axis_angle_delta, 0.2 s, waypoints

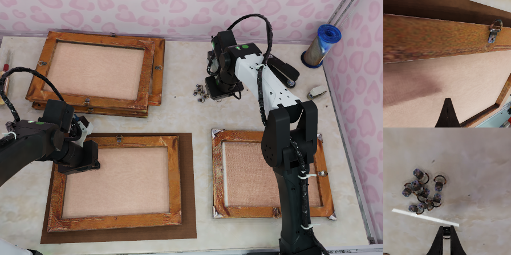R 501 -170 39, 16 4 -99, 28 -96 1, 10. L 272 187 38, 2 -43 -90, 7 -90 43, 0. Camera -8 11 863, 43 -10 -90, -4 -100 9

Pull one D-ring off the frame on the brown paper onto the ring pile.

right position: -0.1 -0.4 -1.9; rotation: -0.39 0.31 -0.87 0.7; gripper: 0.0
left position: -2.0 1.3 -1.8; rotation: 0.76 0.65 0.05 6.3
